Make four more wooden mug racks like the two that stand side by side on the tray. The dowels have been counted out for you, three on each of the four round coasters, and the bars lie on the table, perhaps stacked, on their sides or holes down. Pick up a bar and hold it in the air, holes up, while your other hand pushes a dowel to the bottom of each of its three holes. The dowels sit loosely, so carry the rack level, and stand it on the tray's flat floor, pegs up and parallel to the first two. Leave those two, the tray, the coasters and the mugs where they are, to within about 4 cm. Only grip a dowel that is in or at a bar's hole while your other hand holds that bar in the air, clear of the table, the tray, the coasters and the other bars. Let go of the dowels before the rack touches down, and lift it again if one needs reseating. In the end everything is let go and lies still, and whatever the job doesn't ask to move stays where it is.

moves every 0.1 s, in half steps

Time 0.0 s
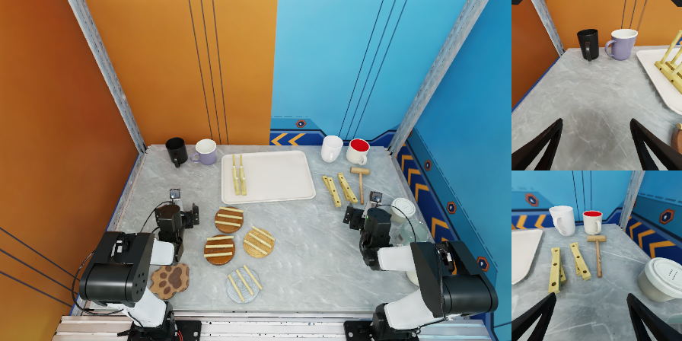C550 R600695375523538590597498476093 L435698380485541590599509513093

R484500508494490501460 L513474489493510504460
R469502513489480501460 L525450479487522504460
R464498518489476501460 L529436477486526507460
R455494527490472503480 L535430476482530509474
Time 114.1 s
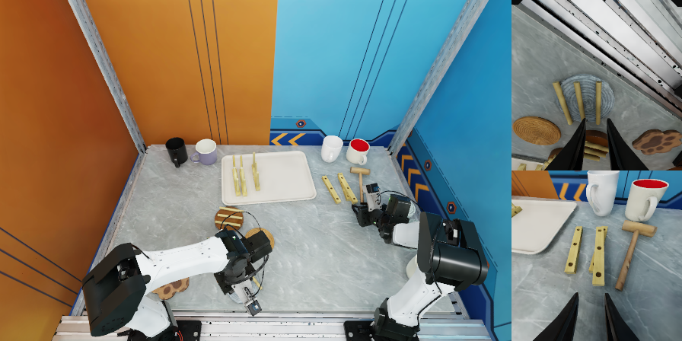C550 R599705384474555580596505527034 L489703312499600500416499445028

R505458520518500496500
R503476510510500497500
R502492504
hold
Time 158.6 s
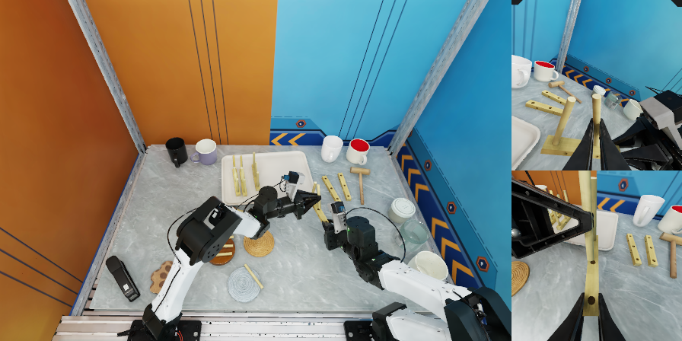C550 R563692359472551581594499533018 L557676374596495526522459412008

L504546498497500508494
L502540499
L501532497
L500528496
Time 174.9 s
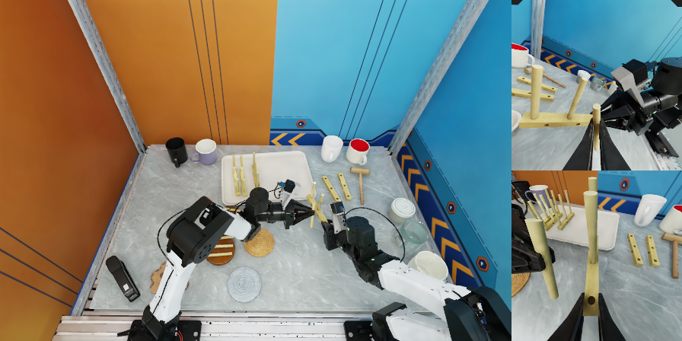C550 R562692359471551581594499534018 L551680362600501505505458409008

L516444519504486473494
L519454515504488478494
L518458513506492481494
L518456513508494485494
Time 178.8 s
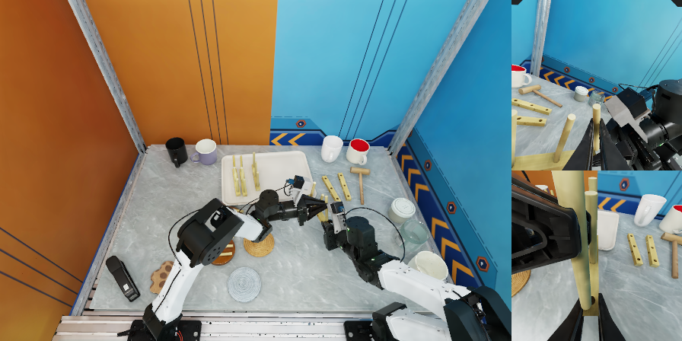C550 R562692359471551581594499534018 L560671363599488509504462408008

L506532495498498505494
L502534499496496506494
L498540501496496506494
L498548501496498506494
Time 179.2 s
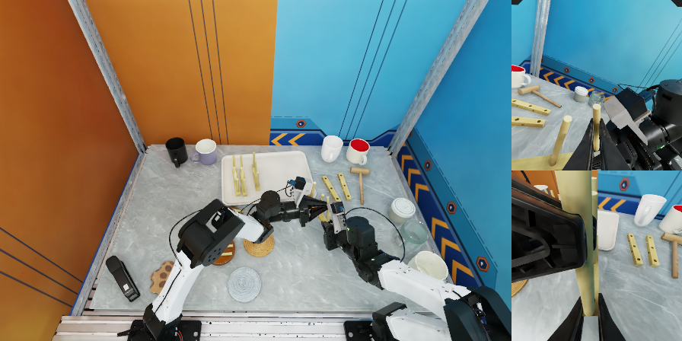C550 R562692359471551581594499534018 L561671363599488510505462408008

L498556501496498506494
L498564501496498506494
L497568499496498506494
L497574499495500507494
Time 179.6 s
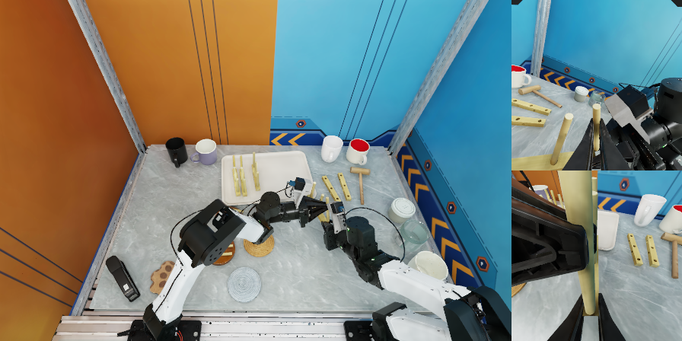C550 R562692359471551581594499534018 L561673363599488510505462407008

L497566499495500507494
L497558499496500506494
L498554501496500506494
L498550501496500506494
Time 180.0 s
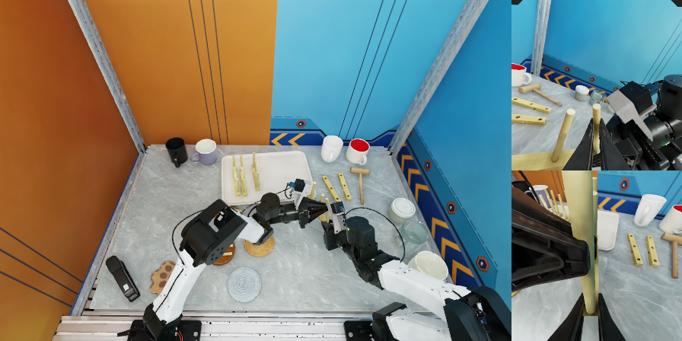C550 R562692359471551581594499534018 L561674363599488510505462407008

L497552504496500506494
L496550506496500506494
L495550507496500506494
L495548507496500506494
L495546507496500506494
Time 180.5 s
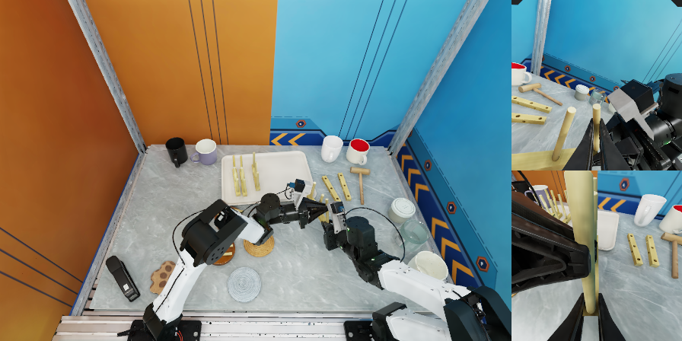C550 R562692359471551581594499534018 L561674363599488510505462408008

L493546508496500506494
L493546508496500506494
L492546511496500506494
L493544508499500507494
L493544508504500509494
L498542501513500513494
L500540496521498516494
L504538491528498520494
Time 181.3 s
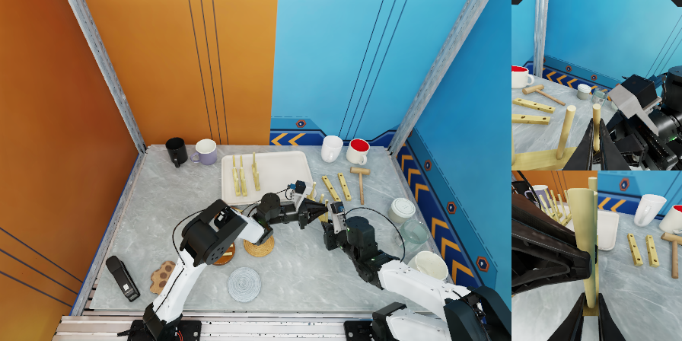C550 R562692359471551581594499534018 L561676363599490510507470405008

L504530487532500520494
L501522488526500516494
L502518486525500514494
L503520483526500516494
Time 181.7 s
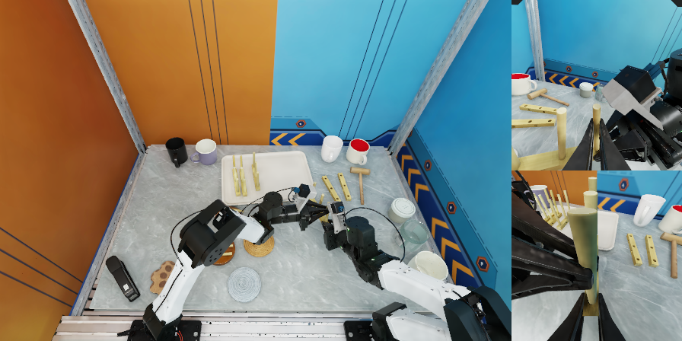C550 R563692359472551581594499533018 L562676362599495509508483402008

L502520486521498514494
L500518487520498513494
L501518488520498513494
L498524492513498512494
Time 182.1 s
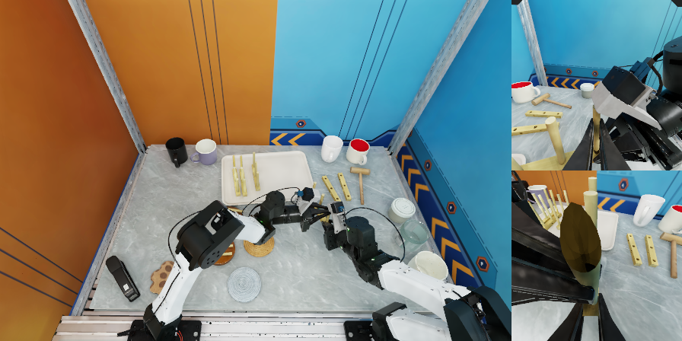C550 R563692359472551581594499533018 L563675360600497508508494401008

L496524493507498510494
L496524493502500508494
L496524493499500507494
L496522496
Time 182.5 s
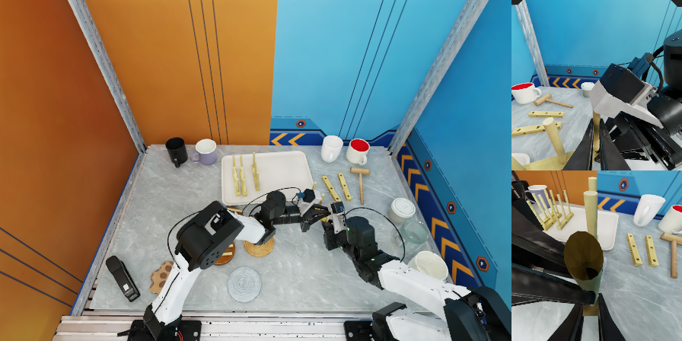C550 R563692359472551581594499534018 L563676360600499509509498400008

L496522496
L496520496
L496520497
L499518498
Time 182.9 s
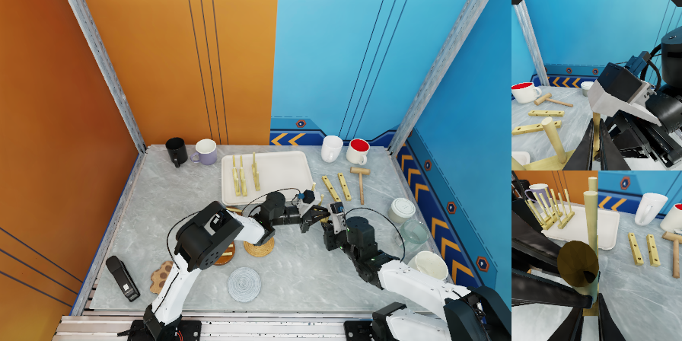C550 R562693359471552580594499534018 L562676359600499509509498400008

R501496502 L500516500
R501496502 L500514500
R501496502 L500514500
R501496502 L500514500
R501496502 L500514500
R501496502 L500514500
R501494502 L500512500
R501494502 L498512501
R499494503 L498510501
R499494503 L498510501
R499494503 L500510500
R501494502 L498510501
R502494504 L498510501
R502494504 L498508501
R499492503 L500508500
R499492503 L500508500
R499492503 L500508500
R500492504 L499508498
R500492504 L501508497
R499492503 L500508496
R499492503 L500506496
R499492503 L502506495
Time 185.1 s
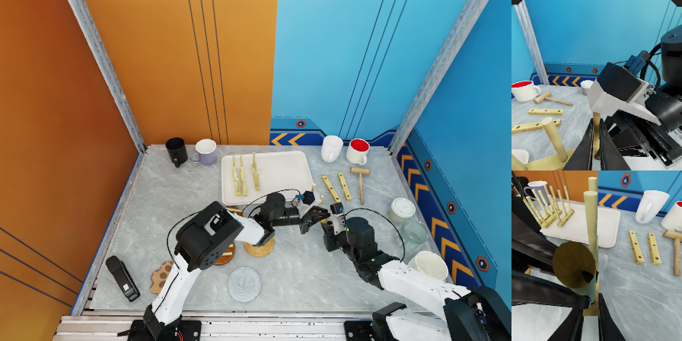C550 R562694358471553580594499534018 L562677359600500509509498400008

R500492504 L502506495
R500492504 L502506495
R500492504 L502506495
R499492503 L502506495
R499492503 L503506496
R499492503 L501506497
R499494503 L502504499
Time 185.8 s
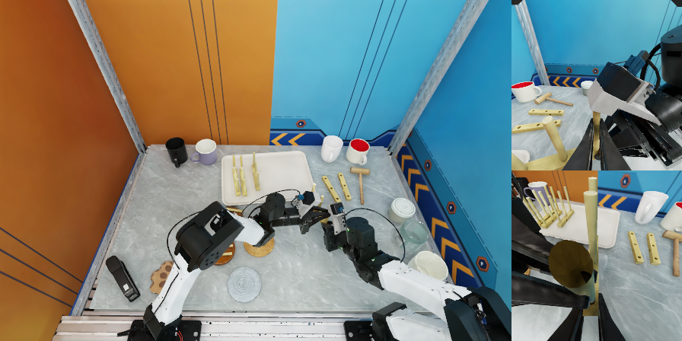C550 R563693359471553580594499534018 L562677359600499510510498400008

R499494503 L500504500
R499494503 L501504502
R499494503 L501504502
R497494504 L501504502
R497494504 L501504502
R499494503 L501504502
R499494503 L501504502
R499496503 L501504502
R497496504 L501504502
R499496503 L500502500
R499496503 L502502499
R499496503 L501500497
R497496504 L503500496
R497496504 L502500495
R499496503 L502500495
R499496503 L504500494
R499496503 L503500492
R498496501 L503502492
R498496501 L504504491
L504504489
L504506489
R498498501 L504506489
L504506489
L504506489
L504506489
L504506489
L504506489
L504506489
L504506489
L502492499
L500478509501502502494
L498470510498504501494
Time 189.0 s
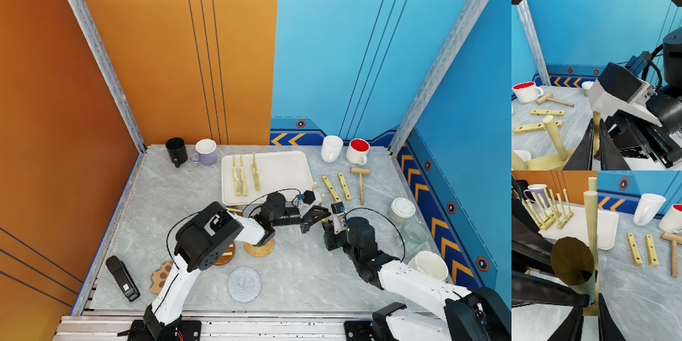C550 R563692359472551581594499533018 L563676359599500510510499401008

L498466510
R498506496 L496464511496504497494
R500510496 L494460514496504497494
R502512495494500496490 L492460520495504494494
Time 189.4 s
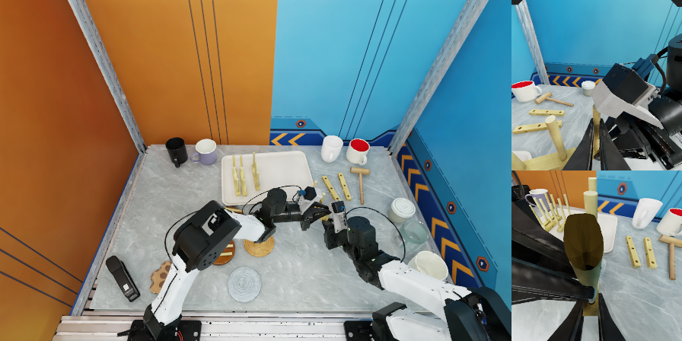C550 R563691360472549582594499533018 L563675361600502509509496400008

R502512495494500496490 L489458523495502494494
R502512495494500496490 L488456526496500491494
R502512495495500498490 L488456526498498492494
R504512494494500496490 L487456529499496489494
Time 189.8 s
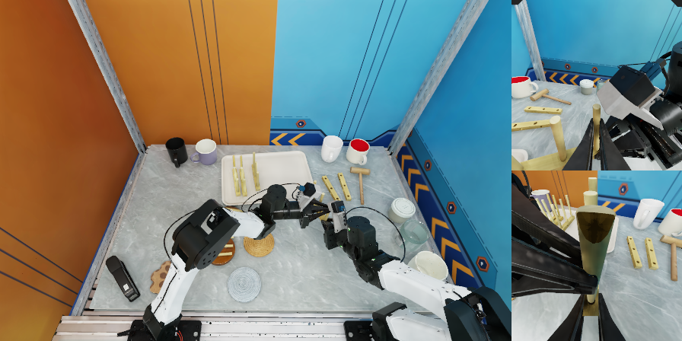C550 R562691360471549582594500534018 L562675362600503506507489401008

R504512494494500496490 L487456531499496489494
R504512496494500496490 L486454534500496487494
R504512494494502496490 L488454530503496487494
R505514493494502496490 L490456525507496487494
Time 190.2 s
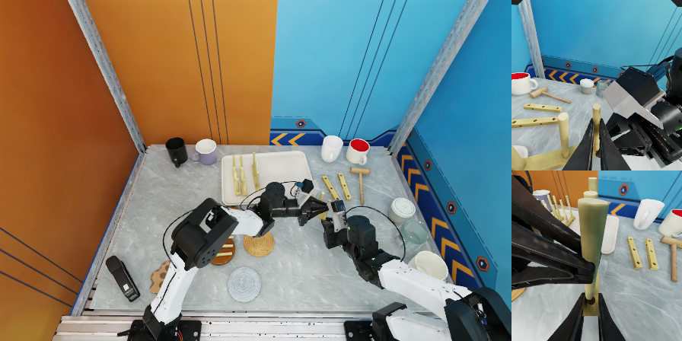C550 R562691360470549582594499534018 L561674363600504506507484401008

R505516493495502498490 L495458521510496488494
R504514494 L495456521512496487494
R504512496 L495454521513496487494
R504512496 L495454521513496487494
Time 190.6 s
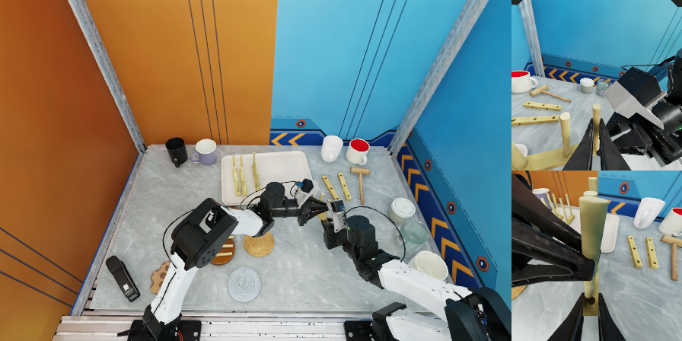C550 R562691360471550582594499534018 L561675364600504506507483402008

R504512496 L495454521513496487494
R504512494 L496456515513496487494
R502512495 L502458504512498487494
R501514493 L506466495511500490494
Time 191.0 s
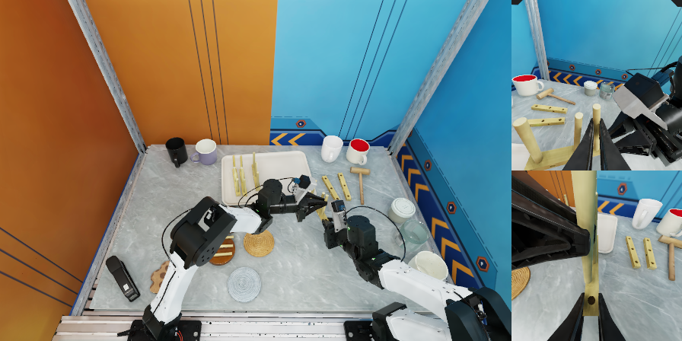C550 R563691360472550582594499533018 L560672367600501509509486401008

R501514493 L505472493507502492494
R501514493 L504480496506502495494
R499512494 L503486496
R500508496 L503494496
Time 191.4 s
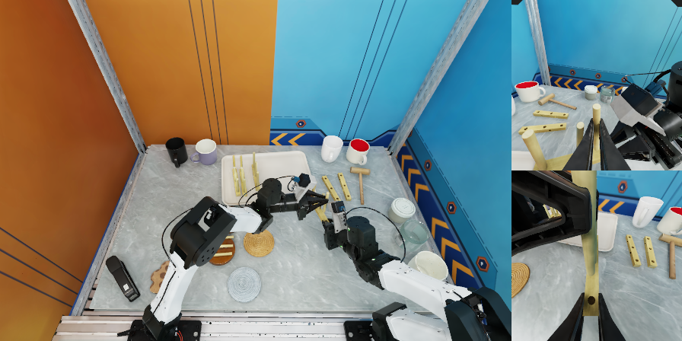C550 R563692360472550582594499533018 L560669367600498509508488401008

R498506496 L500498496
R499506498
R499506498
R499504498
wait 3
L483500493493500499494
L464498487487500497494
L453502486481500494494
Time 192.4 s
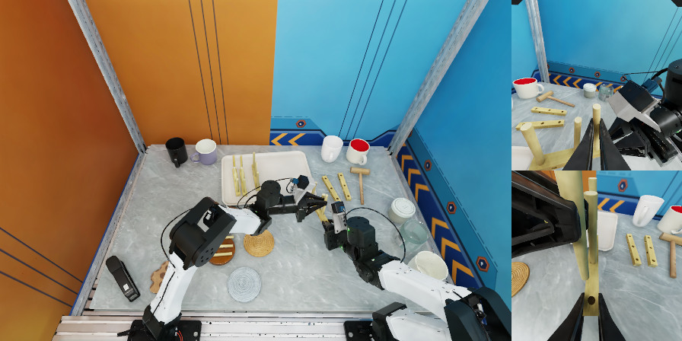C550 R563692359472551581594499533018 L558671365600499508508484402008

L451492487477500489494
L457488499474498484494
L463492503471498483494
L479494504474500484494
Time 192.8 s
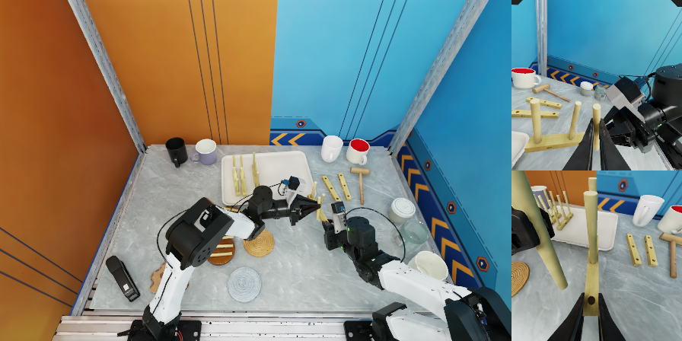C550 R563692359472551581594499533018 L554672363599495509507471405008

L490502503475500486494
L500512504479500490494
L505526506484500495494
L509530504488500499494
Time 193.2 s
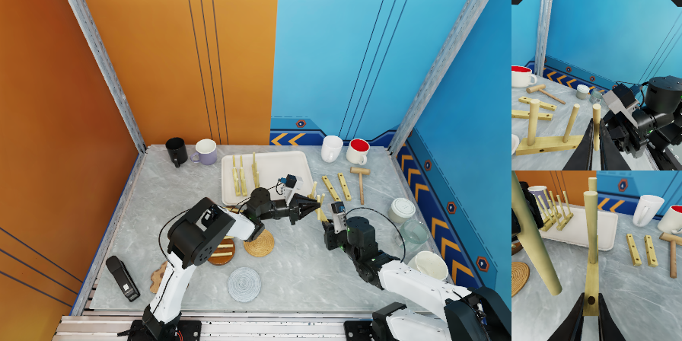C550 R563692359472551581594499533018 L553671363599490509505463407008

L511526508493498499494
L516516505
L519516506
L513518507
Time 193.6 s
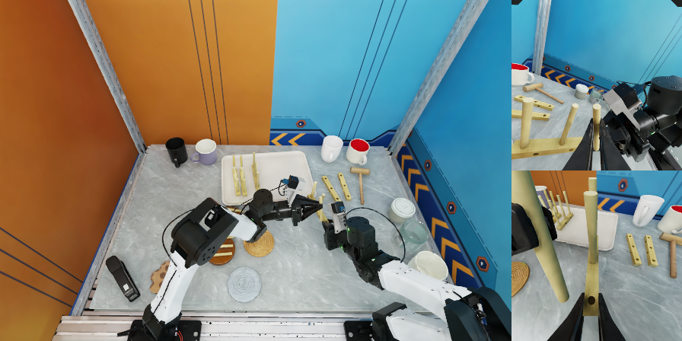C550 R563692359472551581594499533018 L556671363599490508504462408008

L507518510
L501518511
L501516511
L501518511
L501518511
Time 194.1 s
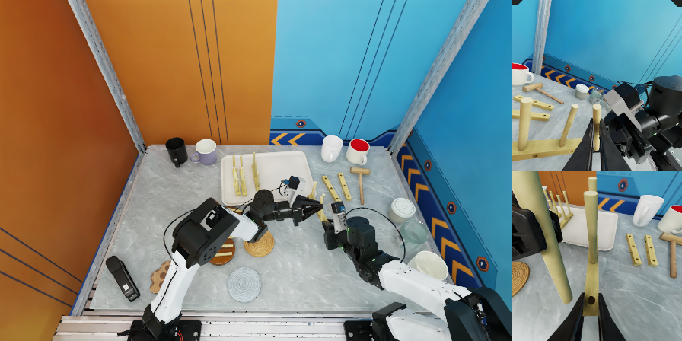C550 R563692359472551581594499533018 L556672363599490509504462408008

L502516508
L501508506
L500500504
L499496503
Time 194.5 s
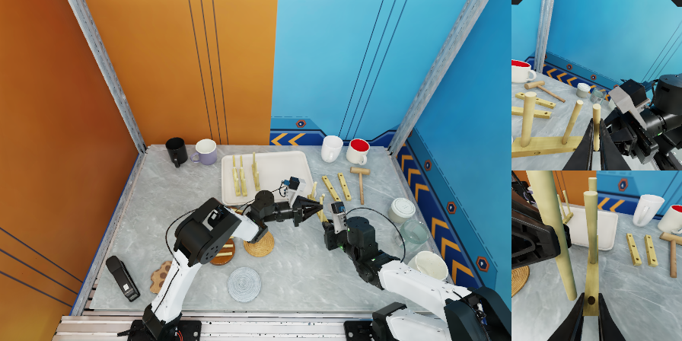C550 R563692359472551581594499533018 L556674364599490510505461408008

hold
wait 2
L508500503501500502494
L518500504502500504494
L526504503
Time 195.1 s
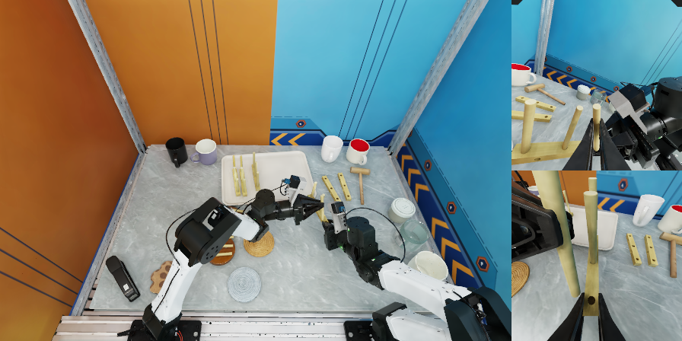C550 R563692359472551581594499533018 L557672365599489510505462408008

L530512498499500507494
L525524487497500508494
L516528483497500508494
L510528488498500505494
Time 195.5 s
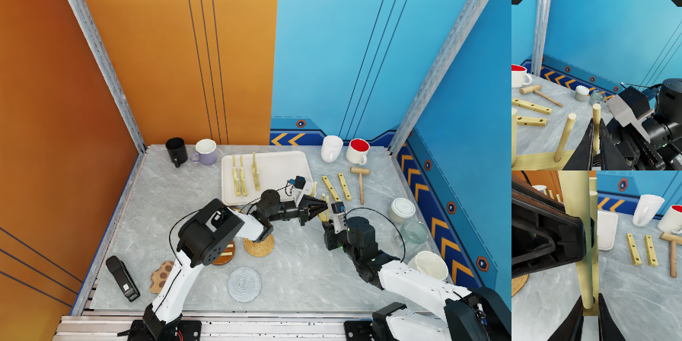C550 R563692359472551581594499533018 L561672363599489510505463407008

L504530494498500505494
L500534496498500505494
L500532496
L499532494
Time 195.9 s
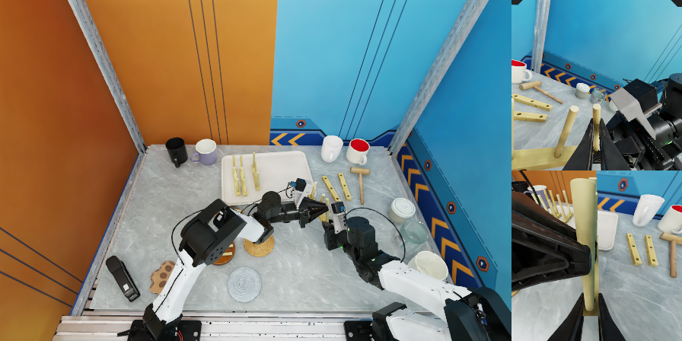C550 R563692359472551581594499533018 L561675363599491510506461408008

L499534494
L499528494
L499524494
R498496501 L497522495
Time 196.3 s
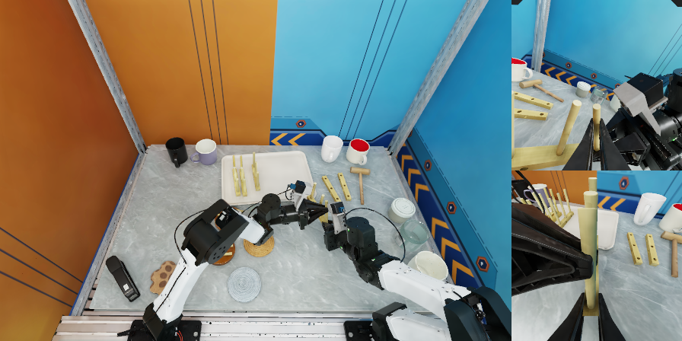C550 R563693359472552581594499534018 L561678364599490510505462408008

R499496503 L497522495
R499496503 L498522496
R499494503 L498520496
R499494503 L499520498
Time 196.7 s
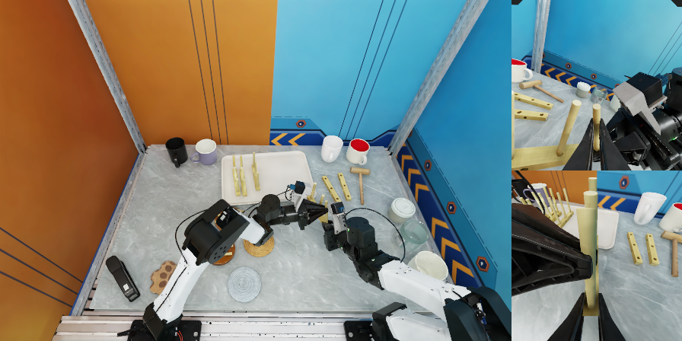C550 R563693359472552581594499534018 L561678364599489510505462407008

R499494503 L498520501
R499494503 L496518502
R499494503 L497518504
R499494503 L496518502
R499494503 L496518502
R498494501 L496518504
R499494503 L494518505
R499496503 L493518508
R499494503 L493518508
R499496503 L494516505
R499496503 L496516504
